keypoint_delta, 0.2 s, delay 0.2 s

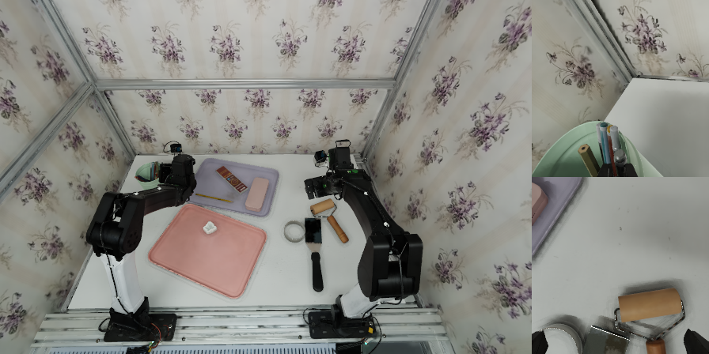R 196 692 545, -15 82 55, 96 -1 27, 84. L -396 706 656, -70 22 68, 67 51 53, 5. Camera 878, 1 76 65, 100 -1 0

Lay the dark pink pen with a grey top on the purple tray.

R500500500495500499504500501 L512462506498499499504505504
